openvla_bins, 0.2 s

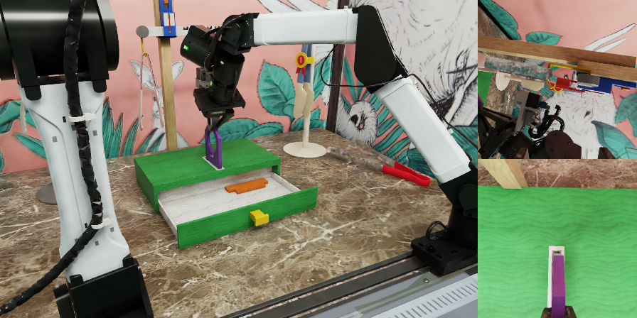R -62 -80 823, -24 64 73, 88 -17 43, 8. L -252 -231 680, 49 -15 86, 1 -98 -18, 48. Camera 410, 0 -92 -38

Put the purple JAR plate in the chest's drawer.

128 128 129 128 128 128 0 128 128 128 128 128 128 129
